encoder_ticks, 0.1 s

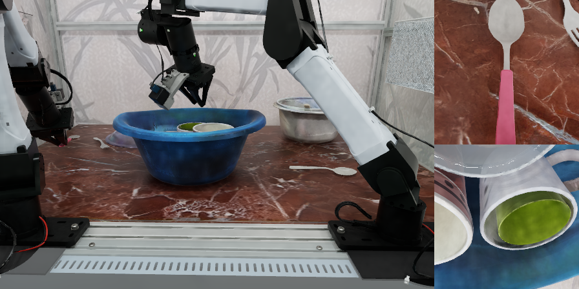R joints 57 133 139 -91 26 -82, 312 37 174, 41 -16 -90, 64 76 15, 23. L joints 20 82 41 -14 8 5, 332 401 61, 57 5 -82, 19 -98 7, 12. Camera -438 -30 303, 95 3 -31, 3 -100 0
2694,3562,3631,1015,2341,1111,23,2279,2984,2514,1887,2143,2110,12

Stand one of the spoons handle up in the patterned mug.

2686,3492,3559,982,2317,1177,24,2234,2914,2594,1691,2131,2010,1
